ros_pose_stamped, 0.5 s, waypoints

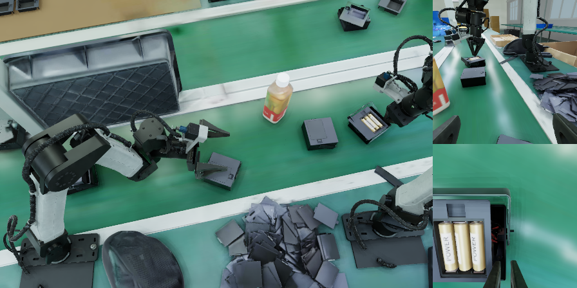R 293 -507 48, 20 12 -97, 51 -86 -1, 10. L 195 -21 120, -15 -99 -1, -99 15 1, 93. Camera -148 7 884, 43 -1 -90, -7 -100 -2
right_pose: {position: {x: 0.2927, y: -0.5073, z: 0.0481}, orientation: {x: -0.958, y: -0.261, z: -0.111, w: 0.034}}
right_gripper: {position: 0.0104}
left_pose: {position: {x: 0.1947, y: -0.0212, z: 0.1197}, orientation: {x: 0.466, y: -0.537, z: 0.456, w: 0.536}}
left_gripper: {position: 0.0929}

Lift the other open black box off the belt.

right_pose: {position: {x: 0.2932, y: -0.5082, z: 0.0344}, orientation: {x: -0.958, y: -0.261, z: -0.112, w: 0.033}}
right_gripper: {position: 0.0101}
left_pose: {position: {x: 0.1947, y: -0.0213, z: 0.1199}, orientation: {x: 0.466, y: -0.536, z: 0.455, w: 0.537}}
left_gripper: {position: 0.0940}
